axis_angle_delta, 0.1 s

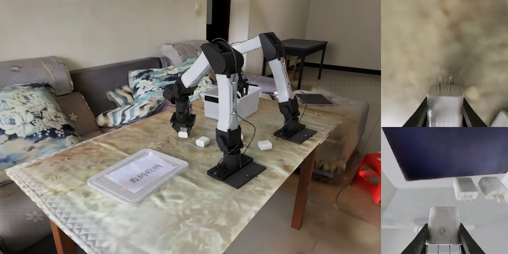R 279 -239 107, -39 -10 -91, 15 -99 5, 41. L 311 166 26, 20 -25 -95, -85 -52 -4, 42. Camera -533 988 553, 64 -66 -39, -71 -70 0

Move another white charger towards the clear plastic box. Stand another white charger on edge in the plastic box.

right position: 0.1 0.9 -0.6; rotation: 0.93 0.08 -0.37 2.7; gripper: 3.0
left position: -0.6 -0.7 -1.1; rotation: -0.55 0.62 -0.56 2.6; gripper: 3.1
